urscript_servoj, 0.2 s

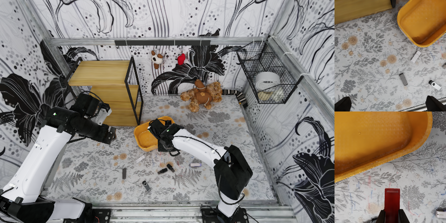R joints 46 101 80 -55 15 42, 292 -63 114, 36 0 -93, 3 -100 1, 16. L joints -17 80 95 -84 1 -1, 269 210 269, 35 -11 -93, -30 -95 0, 92. Camera -111 -72 883, 63 2 -78, 0 -100 -3
servoj([0.8063, 1.7659, 1.4020, -0.9565, 0.2660, 0.7375]) # right
rq_move(212) # right
servoj([-0.2970, 1.3946, 1.6619, -1.4586, 0.0250, -0.0234]) # left
rq_move(0) # left

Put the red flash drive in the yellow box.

servoj([0.7643, 1.8328, 1.4862, -0.9415, 0.2317, 0.6093]) # right
rq_move(255) # right
